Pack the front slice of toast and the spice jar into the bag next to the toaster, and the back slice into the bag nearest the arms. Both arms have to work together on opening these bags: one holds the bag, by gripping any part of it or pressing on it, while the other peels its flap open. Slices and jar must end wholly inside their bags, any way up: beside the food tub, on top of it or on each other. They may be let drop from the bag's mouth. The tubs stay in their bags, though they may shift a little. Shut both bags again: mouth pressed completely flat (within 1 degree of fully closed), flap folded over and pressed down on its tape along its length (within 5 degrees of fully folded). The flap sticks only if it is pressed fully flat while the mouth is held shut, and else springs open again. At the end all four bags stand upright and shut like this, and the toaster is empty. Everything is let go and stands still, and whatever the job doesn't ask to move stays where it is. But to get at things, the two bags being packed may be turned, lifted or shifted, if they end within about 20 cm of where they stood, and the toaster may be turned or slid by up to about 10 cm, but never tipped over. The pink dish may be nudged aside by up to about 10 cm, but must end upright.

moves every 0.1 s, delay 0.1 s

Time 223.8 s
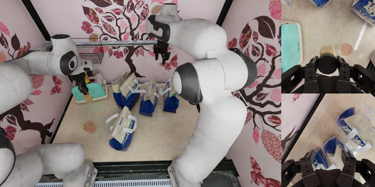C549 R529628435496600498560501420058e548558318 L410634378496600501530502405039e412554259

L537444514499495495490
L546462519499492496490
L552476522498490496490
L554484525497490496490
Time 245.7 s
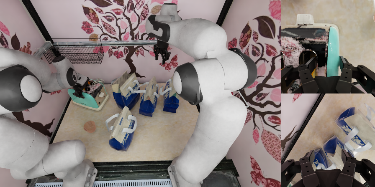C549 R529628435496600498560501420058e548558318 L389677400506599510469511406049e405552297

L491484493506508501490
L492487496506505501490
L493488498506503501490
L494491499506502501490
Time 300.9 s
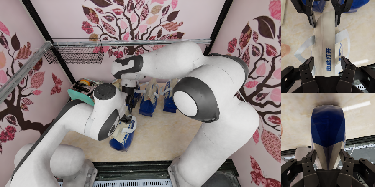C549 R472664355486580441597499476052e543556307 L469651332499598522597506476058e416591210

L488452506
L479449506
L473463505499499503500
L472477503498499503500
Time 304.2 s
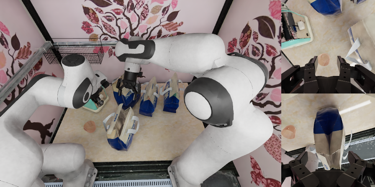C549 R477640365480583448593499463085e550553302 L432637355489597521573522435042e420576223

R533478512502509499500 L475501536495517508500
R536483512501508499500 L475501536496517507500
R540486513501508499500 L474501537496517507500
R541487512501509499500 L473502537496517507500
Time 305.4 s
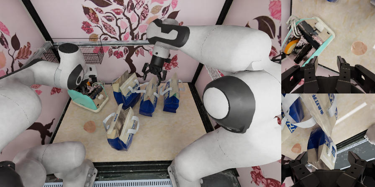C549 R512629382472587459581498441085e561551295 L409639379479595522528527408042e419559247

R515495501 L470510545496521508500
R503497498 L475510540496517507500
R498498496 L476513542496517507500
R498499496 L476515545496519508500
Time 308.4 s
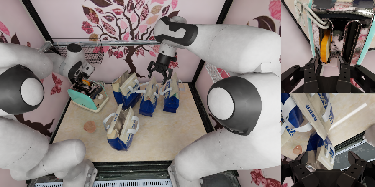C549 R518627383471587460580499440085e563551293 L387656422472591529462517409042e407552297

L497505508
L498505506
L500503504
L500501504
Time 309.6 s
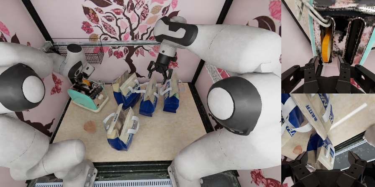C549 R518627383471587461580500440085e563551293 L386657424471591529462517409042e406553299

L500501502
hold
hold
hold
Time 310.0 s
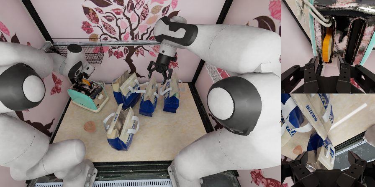C549 R518627383471587461580500440085e563551293 L386658424471591529463518409042e406553299

hold
L500507502498500501500
L499513504496500502500
L500513504496500501500
L499515504494499501500
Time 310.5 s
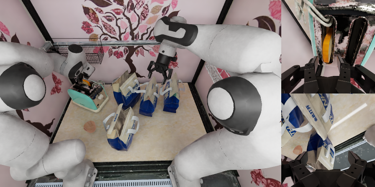C549 R518627383471587461580500440085e563551293 L385659425471591529462517409042e406553301

L498513503494499502500
L498511502494499503500
L499508502495499502500
L500507501495499502500
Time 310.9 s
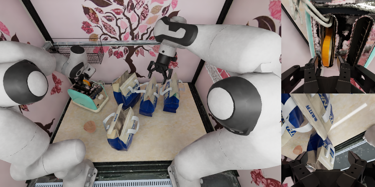C549 R518627383471587461580500440085e563551293 L384664426469592525462512408042e404555306

L500507500495499502500
L500507499494499502500
L500508499494499502500
L501505499495499502500
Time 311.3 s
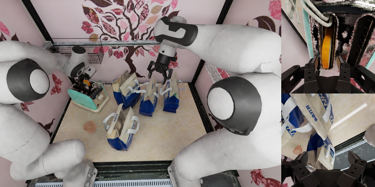C549 R518627383471587461580500440085e563551293 L383666427468592522463509408042e403556308

L502502499497499502500
L503500498
L503500497
L503500497
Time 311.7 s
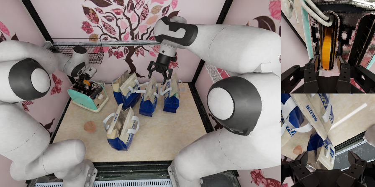C549 R518627383471587461580500439085e563551293 L383667427468592521463508408042e403556310

L503500497
L503500497
L503500497
L503500497
L502500497
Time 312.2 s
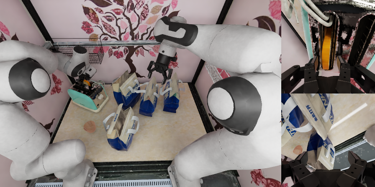C549 R518627383471587461580500439085e563551293 L383667427467592520463507407042e403556310

L502500498
hold
hold
L500500499499500500460
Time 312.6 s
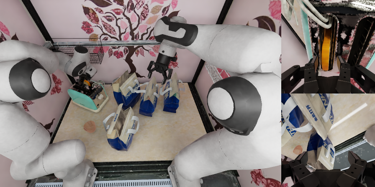C549 R518627383471587461580500439085e563551293 L384667427467592519463506407042e403556310

L500500499499500500460
L500500500500500500461
L500501500500501499471
L500501500500501499481
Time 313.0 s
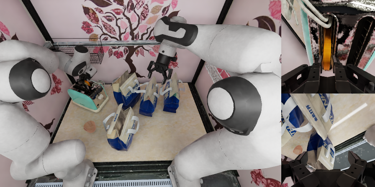C549 R518627383471587461580500439085e563551293 L384667427466592519463505407014e403556310

L500501500500501499486
L500501500500501499487
L500501500500501499488
L500501500500501499488
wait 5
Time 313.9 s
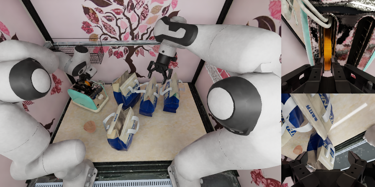C549 R518627383471587461580500439085e563551293 L384667427466592519463505407012e403556310

hold
hold
hold
L500491499
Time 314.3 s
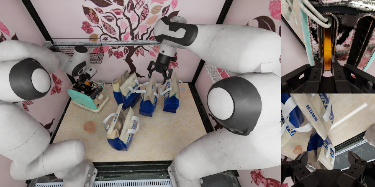C549 R518627383471587461580500439085e563551293 L384667427467593519463505407012e403556310

L500482498
L499470496504500499490
L498458493507499498490
L497446488512499497490
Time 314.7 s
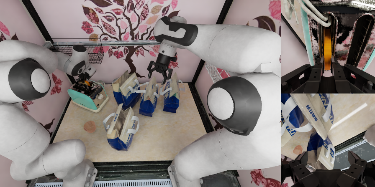C549 R518627383471587461580500439085e563551293 L383664427469593519463507407012e404555307

L495439483517499496490
L492433479518499496490
L492430477517499496490
L503428472512493498490
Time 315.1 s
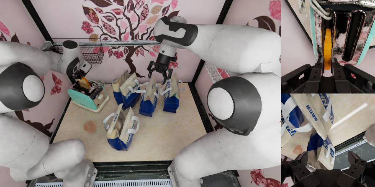C549 R518627383471587461580500439085e563551293 L382650424475591532464522409012e407552295

L513429465506488499490
L528436457500481499490
L537441451497475499490
L543446450495472499490
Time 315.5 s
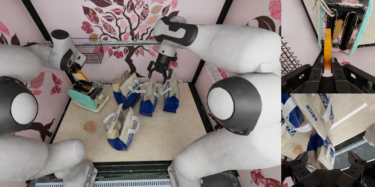C549 R518627383471587461580500439085e563551293 L385633418473590533475527407012e411551282

L544448451495470499490
L540458454496472499490
L536466458496473499490
L530475462496476499490
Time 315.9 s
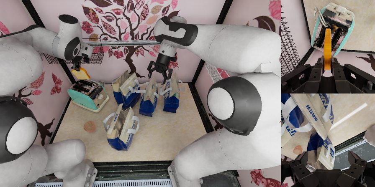C549 R518627383471587461580500439085e563551293 L398619405467592522499523403012e417552272

L530482462496477499490
L531486461496477500490
L532488460497477500490
L534490458497477500490
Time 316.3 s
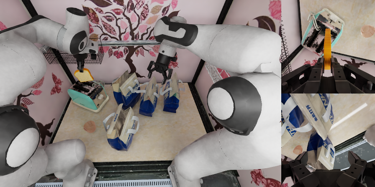C549 R518627383471587461580500439085e563551293 L409615395467594510521518404012e419552269

L534491457497477501490
L534492456497477501490
L524492466498483502490
L524492466498483502490
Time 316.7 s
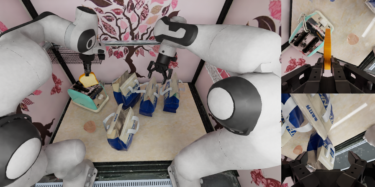C549 R518627383471587461580500439085e563551293 L419614387467594502537514408012e421553267

L525493464498481501490
L530493459497478501490
L522493467498483502490
L523492466498483502490
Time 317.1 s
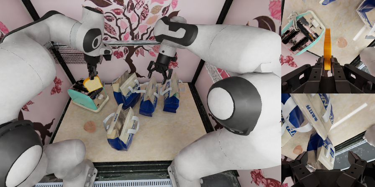C549 R518627383470587461580500439085e563551293 L428614378469595493551511415012e423554266

L525492463498481502490
L530493459497479502490
L522493467498483503490
L523493466498483503490
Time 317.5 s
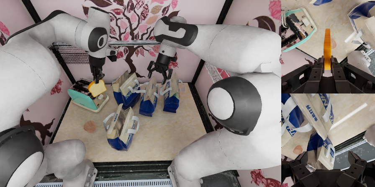C549 R518627383470587461580500439085e563551293 L437614370472595487563508423012e424554264

L525493463498481502490
L529493458497479502490
L521493466498483503490
L522492465498483503490
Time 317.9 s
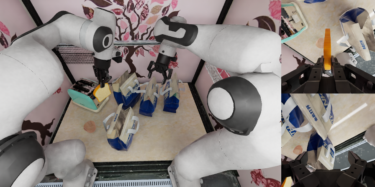C549 R518627383470587461580500439085e563551293 L446614363476595480574505433013e425555263

L524493463497481503490
L529493459497479503490
L521494467498484504490
L522494466498483504490
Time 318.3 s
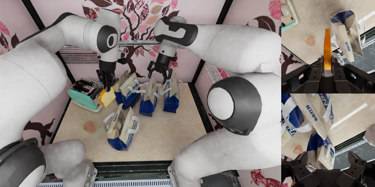C549 R518627383470587461580500439085e563551293 L454614355481595474583502444013e426555261

L524494463497481504490
L526494460497480503490
L520494467497484504490
L516494469498485504490
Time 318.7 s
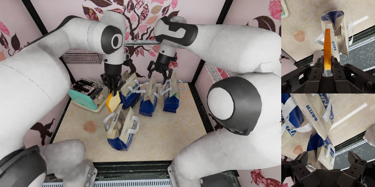C549 R518627383470587461580500439085e563551293 L463614347486594469590499456013e428556259

L513494472498486505490
L512495473498487504490
L510495475498488505490
L507496477498489505490
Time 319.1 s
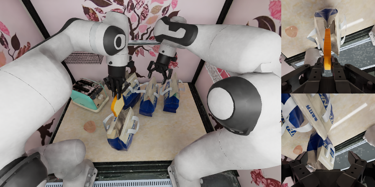C549 R518627383470587461580500439085e563551293 L468613343490594467594497465013e428557257

L505496479498491505490
L504496481499492505490
L503497482499492505490
L503497482499492505490
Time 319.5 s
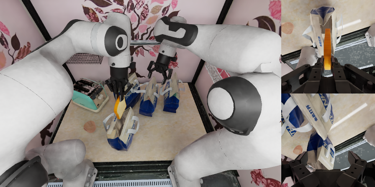C549 R518627383470587461580500439085e563551293 L471613340492593465595497469013e429558256

L503497481498492505490
L500497483498493505490
L498497485499494505490
L496498487499495505490
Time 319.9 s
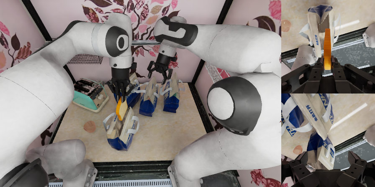C549 R518627383471587461580500439085e563551293 L473613339493593465596497472013e429558255

L495498488499495505490
L495498488499496505490
L495498488499496505490
L495498488499496505490
L495498488499496505490
L495498488499496505490
L496498490500496504490
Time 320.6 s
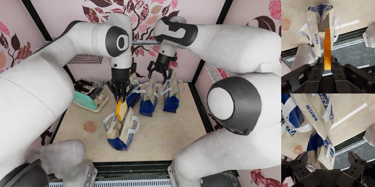C549 R518627383471587461580500439085e563551293 L473613337492593463597498474013e429558254

L497499493500497503490
L498500497
L498501498
L498502499
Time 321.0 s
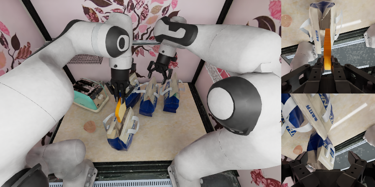C549 R518627383471587461580500439085e563551293 L472612336491593464597500476013e430559253

L498502500
L498502500
L497512501
L495522502
L493529504500498501490
L492531506
L491530506
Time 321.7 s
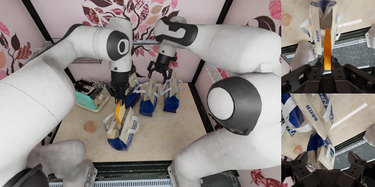C549 R518627383471587461580500439085e563551293 L471617335490592462597501478013e430559253

L491528505
L494530504
L497533503
L500538502502502498490
